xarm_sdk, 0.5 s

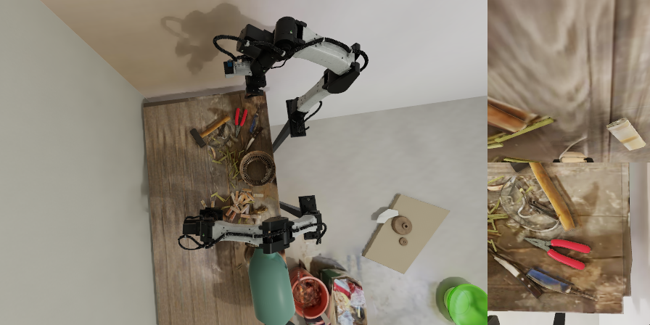R 272 -299 303, 43 1 -90, 3 -100 0, 94. L 475 175 33, 8 -30 -95, 99 -11 12, 14. Camera 313 93 960, -1 -14 -99, -100 9 0
right.set_servo_cartesian([271.9, -298.8, 302.9, -180.0, -25.6, 1.5])
right.set_gripper_position(850)
left.set_servo_cartesian([475.2, 174.9, 32.9, 173.0, 17.0, 81.3])
left.set_gripper_position(123)

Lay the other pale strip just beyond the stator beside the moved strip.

right.set_servo_cartesian([271.7, -298.7, 303.0, -179.9, -25.6, 1.5])
left.set_servo_cartesian([489.1, 169.0, 30.9, 170.3, 17.6, 80.2])
left.set_gripper_position(81)
